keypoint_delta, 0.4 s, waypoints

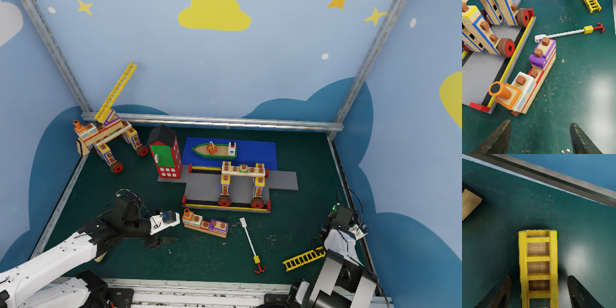R 401 882 295, 43 89 15, 34 -1 -94, 57. L -159 792 314, 75 62 23, 21 11 -97, 61. Camera 901, 3 78 62, 100 -3 0

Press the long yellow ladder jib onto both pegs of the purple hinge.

R500502500495501505498501496 L500500500501500496499499504
